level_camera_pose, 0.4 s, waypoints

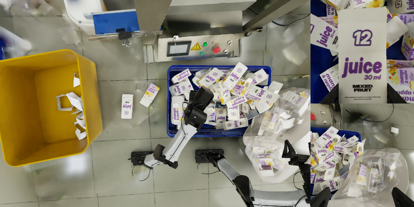R 681 648 -255, 17 64 75, 98 -20 -6, 95. L 279 840 -68, 39 91 17, 0 18 -98, 67. Camera 1063, 6 99 -11, 100 -6 0
R670662186517564575598480494095 L570710233539591517500518402067

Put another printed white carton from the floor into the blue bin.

L576719235545589509493513401065
